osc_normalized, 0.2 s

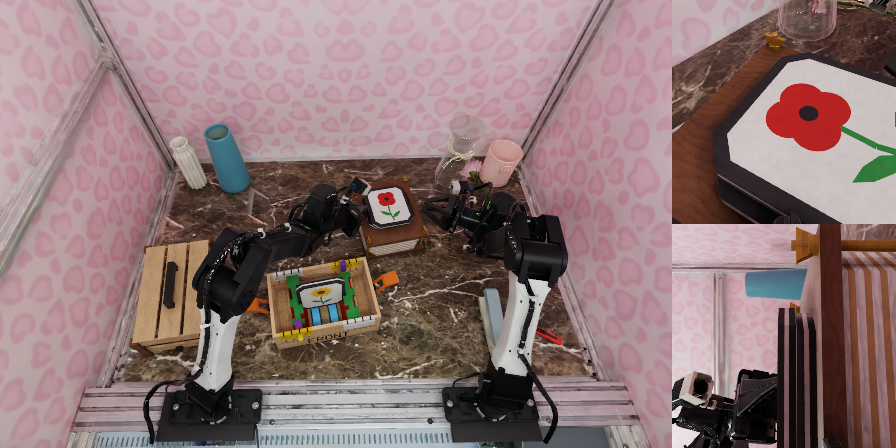R 479 -222 98, 39 92 0, 1 0 -100, 34. L 466 -45 106, 57 -70 -43, -78 -63 -1, 2. Camera -136 20 940, 55 1 -83, -1 -100 -2

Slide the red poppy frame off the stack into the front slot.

[-0.001, 0.003, 0.001, 0.000, 0.000, 0.000, 0.26, 0.010, -0.047, 0.000, 0.000, 0.000, 0.000, 0.96]
